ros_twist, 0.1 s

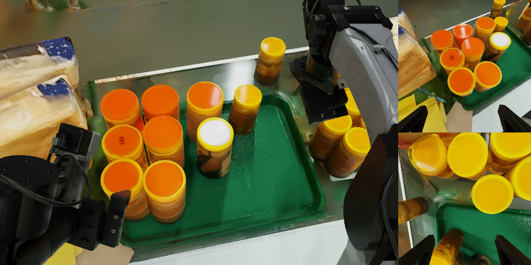R 387 -321 155, 21 -21 -95, -98 -4 -20, 80. L 235 84 242, 66 -35 -66, -47 -88 0, 92. Camera 1 -24 728, 52 -10 -85, -18 -98 0

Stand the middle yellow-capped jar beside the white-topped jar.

right_twist: {linear: {x: -0.020, y: -0.035, z: -0.021}, angular: {x: 0.10, y: 0.05, z: -0.58}}
right_gripper: {position: 0.080}
left_twist: {linear: {x: 0.000, y: 0.000, z: 0.000}, angular: {x: 0.00, y: 0.00, z: 0.00}}
left_gripper: {position: 0.092}
